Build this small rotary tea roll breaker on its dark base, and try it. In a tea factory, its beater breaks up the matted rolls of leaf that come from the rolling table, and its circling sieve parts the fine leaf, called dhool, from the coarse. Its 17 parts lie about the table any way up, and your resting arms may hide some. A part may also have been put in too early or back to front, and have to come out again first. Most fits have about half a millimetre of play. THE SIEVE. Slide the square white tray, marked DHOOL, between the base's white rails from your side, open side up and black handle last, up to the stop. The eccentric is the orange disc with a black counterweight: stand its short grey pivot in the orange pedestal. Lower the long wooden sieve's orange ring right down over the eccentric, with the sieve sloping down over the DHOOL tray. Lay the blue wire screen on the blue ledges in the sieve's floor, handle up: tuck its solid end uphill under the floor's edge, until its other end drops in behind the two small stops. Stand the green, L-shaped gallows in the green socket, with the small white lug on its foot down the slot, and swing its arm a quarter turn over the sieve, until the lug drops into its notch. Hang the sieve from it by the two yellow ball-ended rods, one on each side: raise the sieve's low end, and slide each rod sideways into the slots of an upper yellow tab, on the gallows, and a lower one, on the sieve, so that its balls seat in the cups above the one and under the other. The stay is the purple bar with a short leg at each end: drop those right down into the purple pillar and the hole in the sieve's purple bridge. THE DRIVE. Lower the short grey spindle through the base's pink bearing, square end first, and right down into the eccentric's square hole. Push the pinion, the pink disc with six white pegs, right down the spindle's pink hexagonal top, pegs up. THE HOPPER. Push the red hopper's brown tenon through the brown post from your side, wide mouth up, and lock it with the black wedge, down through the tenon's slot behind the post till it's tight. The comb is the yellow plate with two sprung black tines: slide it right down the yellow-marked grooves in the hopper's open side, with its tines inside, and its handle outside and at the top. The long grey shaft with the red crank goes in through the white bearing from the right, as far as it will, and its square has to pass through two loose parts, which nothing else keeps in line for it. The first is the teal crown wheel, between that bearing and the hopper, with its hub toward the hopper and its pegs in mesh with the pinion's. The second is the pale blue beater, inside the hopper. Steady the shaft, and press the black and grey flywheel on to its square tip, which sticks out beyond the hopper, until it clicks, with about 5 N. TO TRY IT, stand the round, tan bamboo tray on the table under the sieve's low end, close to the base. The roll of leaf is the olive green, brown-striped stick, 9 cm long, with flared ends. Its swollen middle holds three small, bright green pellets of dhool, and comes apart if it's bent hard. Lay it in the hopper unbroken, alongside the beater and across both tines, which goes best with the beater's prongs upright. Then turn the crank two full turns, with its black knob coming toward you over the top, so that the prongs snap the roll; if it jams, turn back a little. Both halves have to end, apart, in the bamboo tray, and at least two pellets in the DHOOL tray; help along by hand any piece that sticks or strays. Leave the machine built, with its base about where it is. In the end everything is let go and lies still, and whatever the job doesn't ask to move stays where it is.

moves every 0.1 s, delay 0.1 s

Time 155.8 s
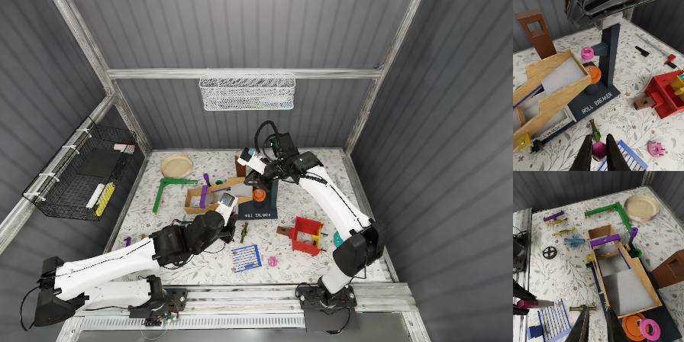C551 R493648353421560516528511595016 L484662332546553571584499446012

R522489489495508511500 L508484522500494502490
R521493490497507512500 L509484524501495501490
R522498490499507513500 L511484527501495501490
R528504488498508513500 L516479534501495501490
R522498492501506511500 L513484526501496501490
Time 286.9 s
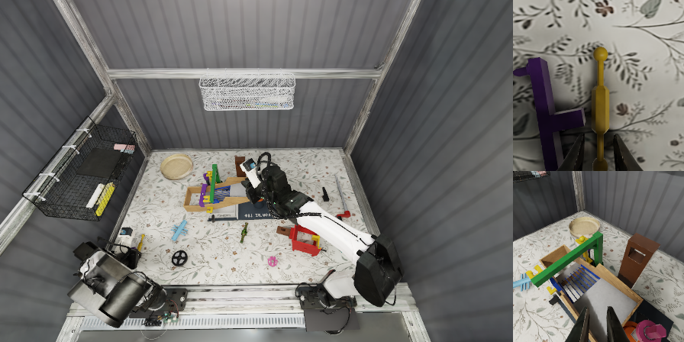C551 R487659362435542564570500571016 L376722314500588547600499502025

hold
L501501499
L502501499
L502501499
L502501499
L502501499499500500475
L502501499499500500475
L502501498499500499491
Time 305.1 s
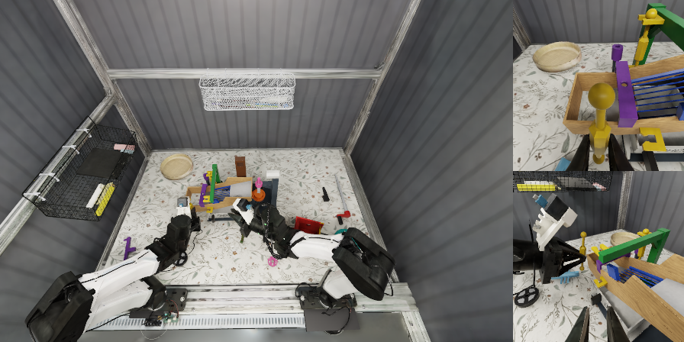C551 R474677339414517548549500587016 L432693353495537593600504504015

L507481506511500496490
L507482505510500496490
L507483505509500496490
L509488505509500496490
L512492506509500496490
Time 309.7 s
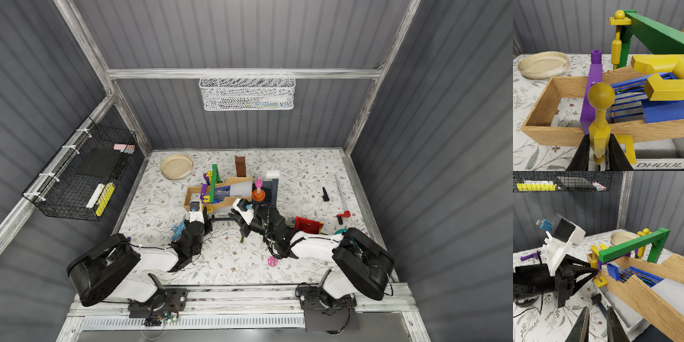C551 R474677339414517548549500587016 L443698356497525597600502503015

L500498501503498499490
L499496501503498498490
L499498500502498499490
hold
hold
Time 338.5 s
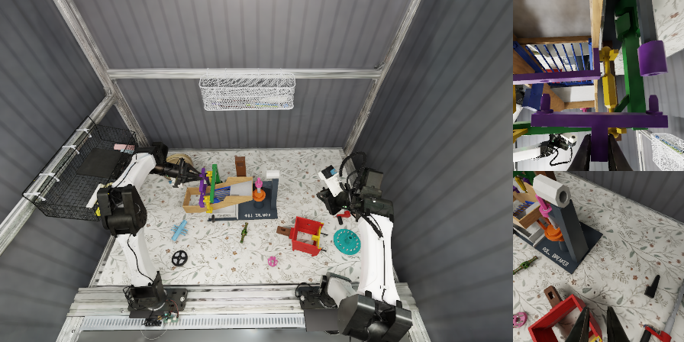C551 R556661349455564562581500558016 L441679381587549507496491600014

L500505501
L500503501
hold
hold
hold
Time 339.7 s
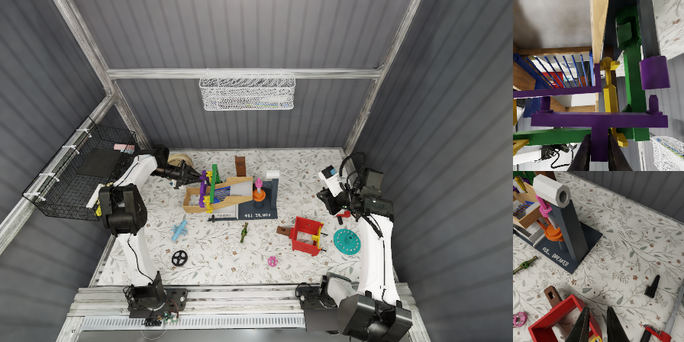C551 R556661349455564562581500558016 L441682381587549507497491600014

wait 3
L500500501
L500500502498499500490
L500500502
L500499502
L500498502
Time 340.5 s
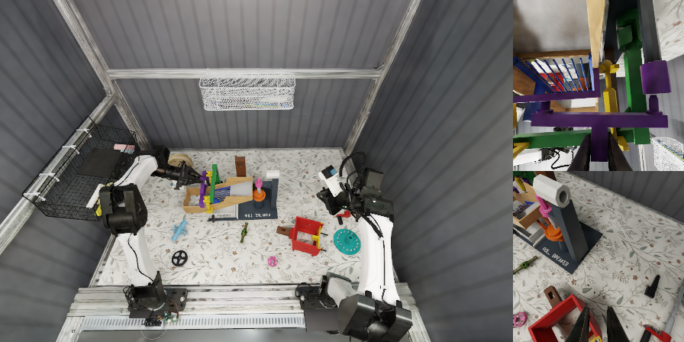C551 R556661349455564562581500558016 L441683381587549507497491600014

L500497502
L500497502
L500498502
L500498501
hold
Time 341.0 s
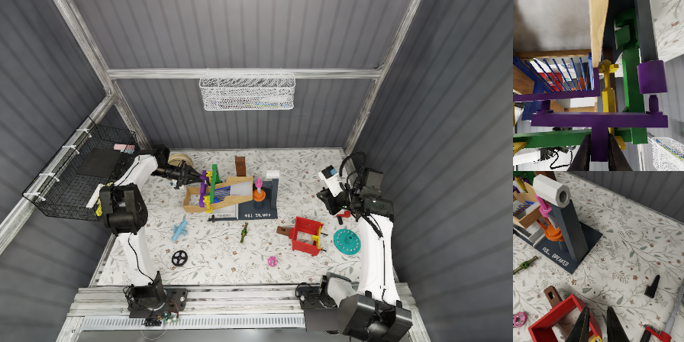C551 R556661349455564562581500558016 L441682382587549507496491600014

hold
L500499499498501500490
L500499500496501500490
hold
L500500498
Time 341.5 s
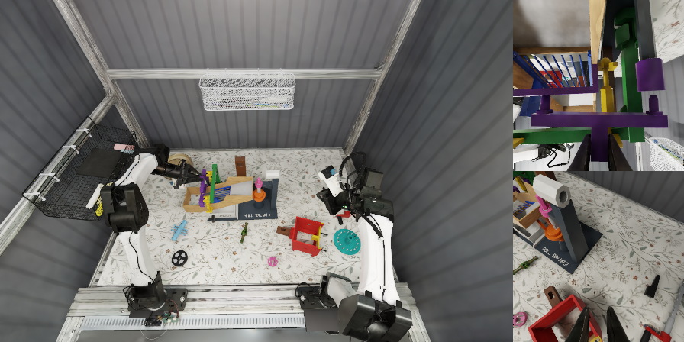C551 R556661349455564562581500558016 L441682383587549506496495600014

L500503497
L500505498
L500507499
L500509499
L500509499
L500508499
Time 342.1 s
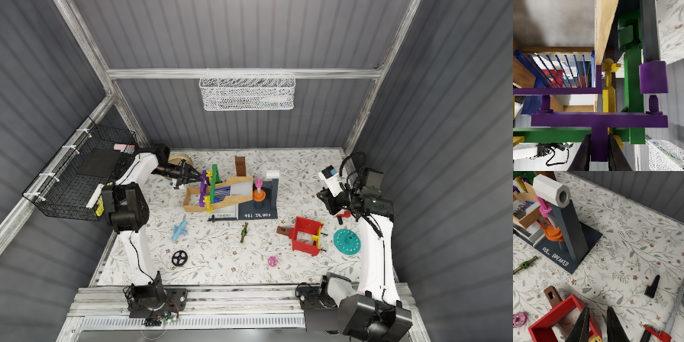C551 R556661349455564562581500558016 L441682382587549505496497600014

L500507500
L500506500
L500506500
L500506500
L500506500
L500504500
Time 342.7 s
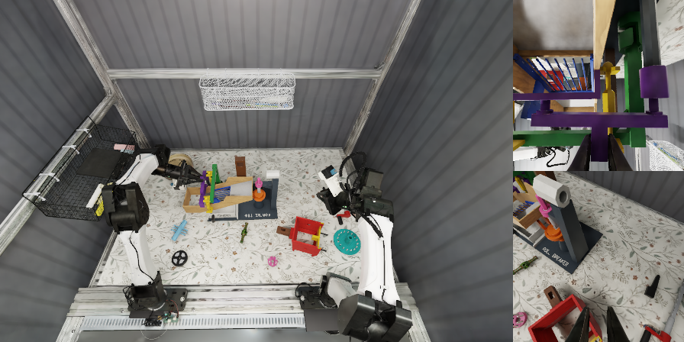C551 R556661349455564562581500558016 L441683382587549505497496600014

L500502499
hold
hold
hold
hold
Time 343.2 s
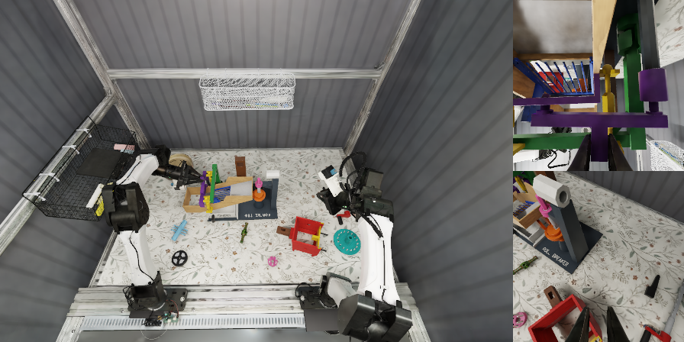C551 R556661349455564562581500558016 L441684382587549505497495600014

L500503500498500500490
L500505501496500499490
L500507501495500499490
L500506501494500499490
L500502501496500500514
L500502500496500500510
L500502500498500500508
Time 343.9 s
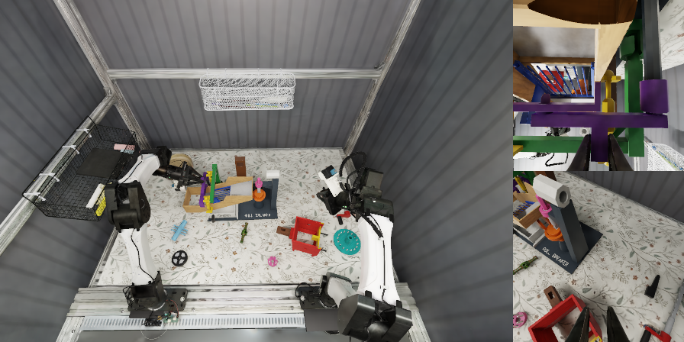C551 R556661349455564562581500558016 L441686382587548503497499600019

L500498501
L499495501
L499495501
L500495501
L500496501
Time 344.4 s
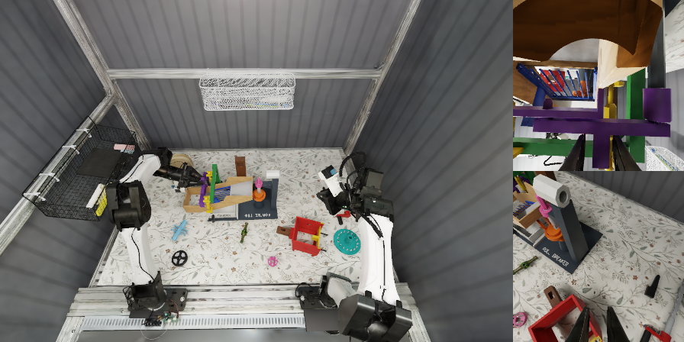C551 R556661349455564562581500558016 L441687382587548502497501600023

L500497501
L499498501
hold
hold
hold
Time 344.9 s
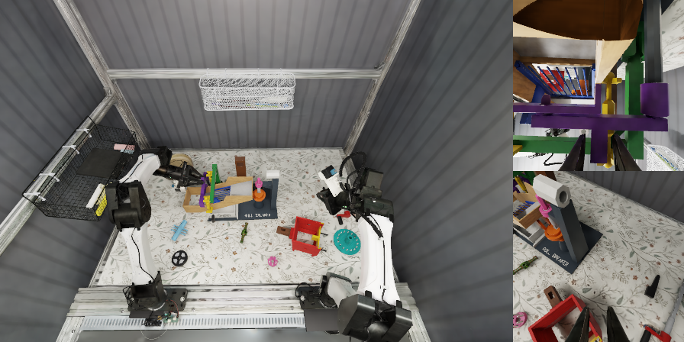C551 R556661349455564562581500558016 L441686383587549502497501600023

hold
L491495499
R501499500500501500500 L482490499
L476483496501502502537
L472481492501502503537
L486479481503506508521
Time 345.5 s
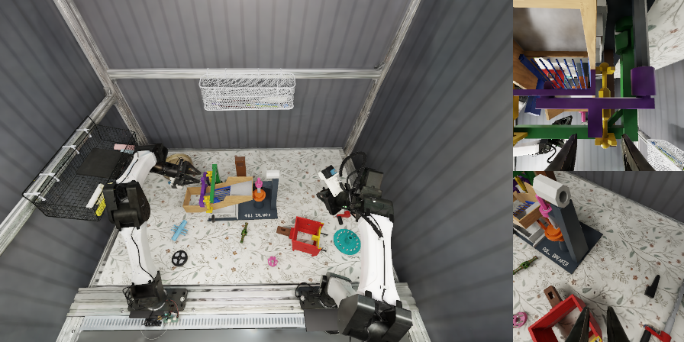C551 R556661349455564562581500558016 L437681384587549504498497600049

L502476471505509511500
L509480473505509510500
L516471470509510512500
L517468466510510513500
L514475469508508511500
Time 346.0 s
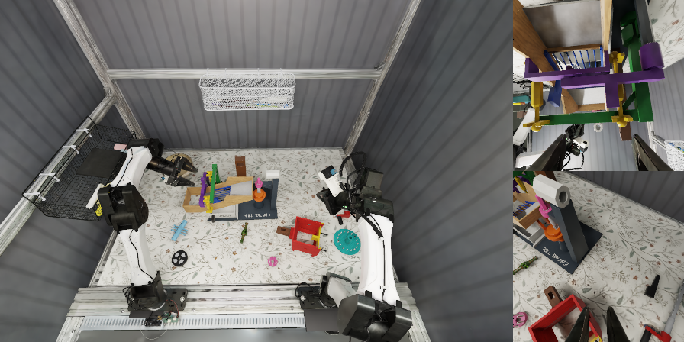C551 R556661349455564562581500558016 L438673376580560499509489599059

L516477468509508512500
L517480467510508513500
L516484471509507512500
L519483471512507512500
L519484472513507513500
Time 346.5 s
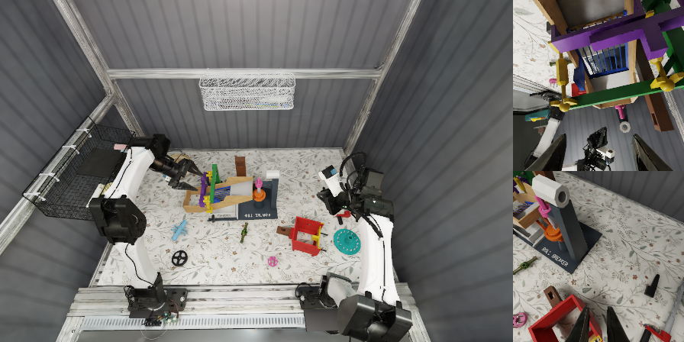C551 R556661349456564562582500558016 L446665363571571497524480595059

L518488475511505512500
L520489476512505512500
L521491476513505513500
L520494477512504512500
L522494477513504512500
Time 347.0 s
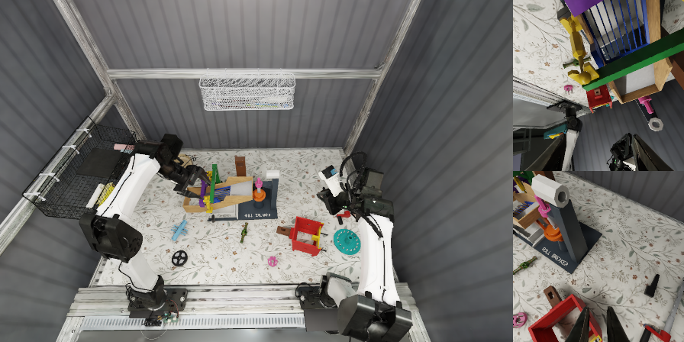C551 R556661349456564562582500558016 L456661350559581497541474588059

L522496477514503512500
L521498479514503511500
L523499480514503511500
L524500482515502511500
L524502483514502511500
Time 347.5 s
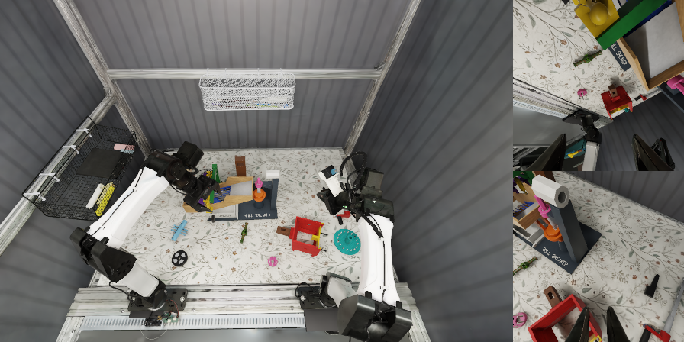C551 R556661349456564562582500558016 L466661338547588500554471579059

L525505483515502510500
L525506484515502510500
L524506485515501509500
L526507486516501509500
L526510487516501509500
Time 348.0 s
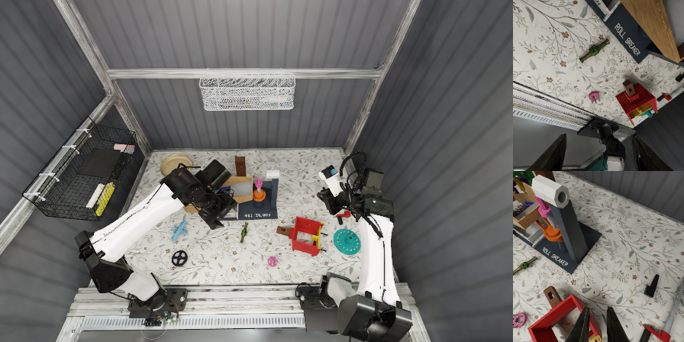C551 R556661349456564562582500558016 L479665325533594507569471566059

L526512488515501508500
L527517490515501509500
L528522492515501510500
L528525492514501510500
L528526493514502509500
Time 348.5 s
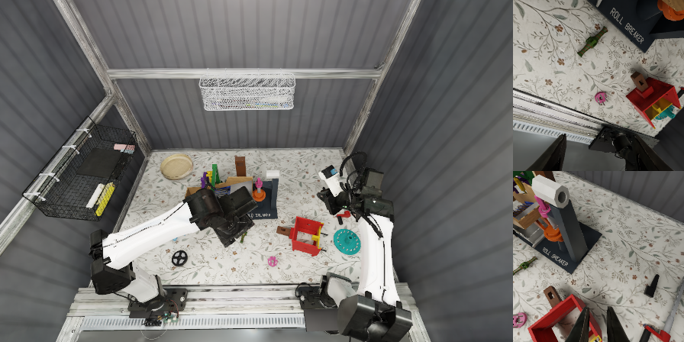C551 R556661349456564562582500558016 L489671314521596518580473553059

L528526493515502509500
L527525494515502508500
L528527494515503509500
L528527496516504508500
L527524498515504507500
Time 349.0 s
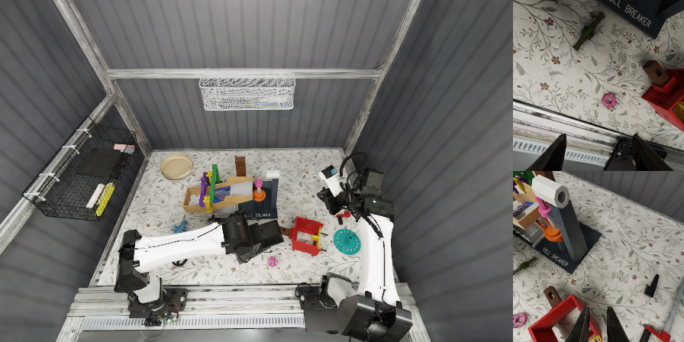C551 R556661349456564562582500558016 L499684306508596528589481541059

L528524498516504506500
L529525499516505506500
L526523500515505505500
L525527500515506506500
L523526502515506507500
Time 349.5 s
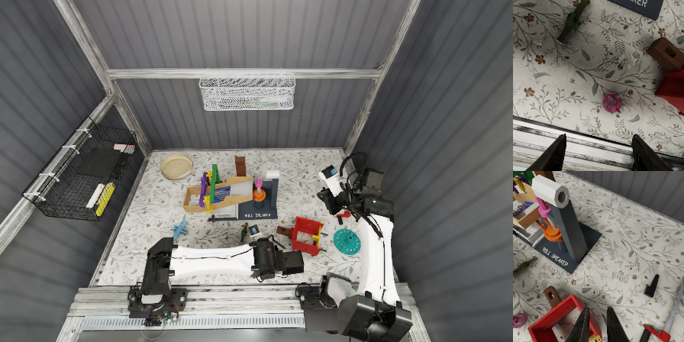C551 R556661349456564562582500558016 L507696302498592540595489529059

L521521503514505505500
L519520504513505505500
L515517506513505504500
L514514507512505504500
L510510506510504503500
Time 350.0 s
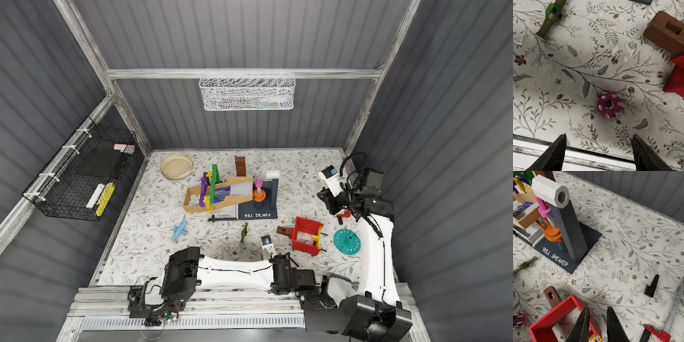C551 R556661349456564562582500558016 L512705300493587549597495522059

L510508506509504502500
L509506506508504502500
L509507506508504501500
L508508505508504502500
L507508505507504502500
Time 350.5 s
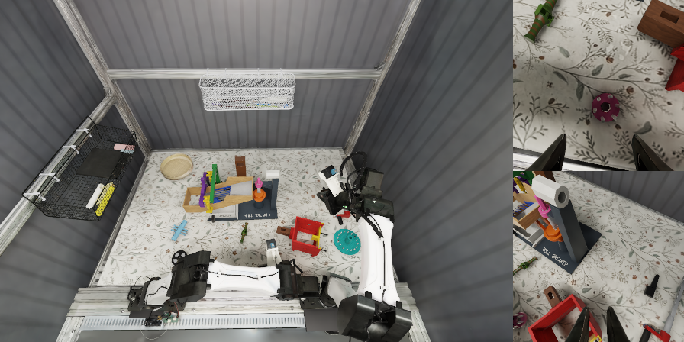C551 R556661349456564562582500558016 L514709300491583554598499517059

L507508505507504502500
L508508505507503502500
L508505505507502500500
L507502505506502500500
L504499505505502499500
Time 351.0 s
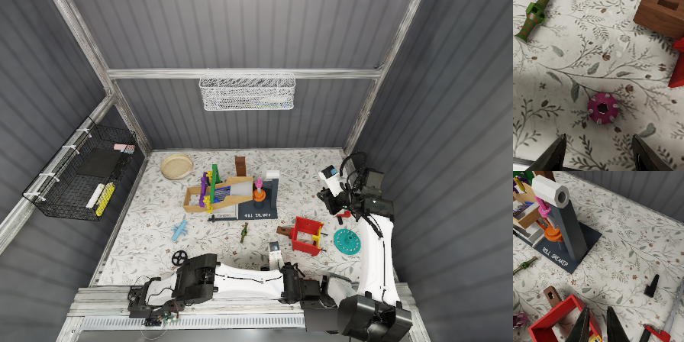C551 R556661349456564562582500558016 L515713300490582557599502515059

L504498505505501499500
L504499505504501499500
L503499505504501499500
L503499504504501499500
L502500503
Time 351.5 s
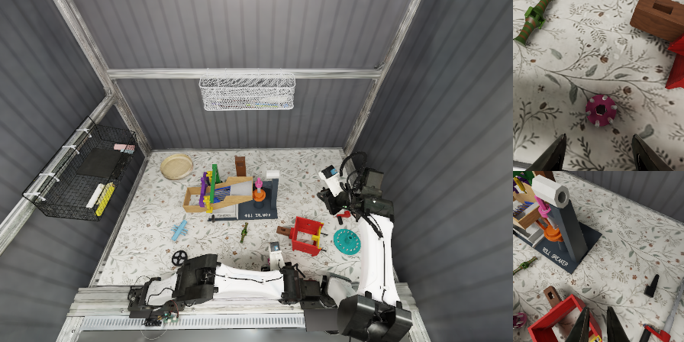C551 R556661349456564562582500558016 L516712301491580559599500514059

hold
L500502500
L499503499
L498503499
L498502499
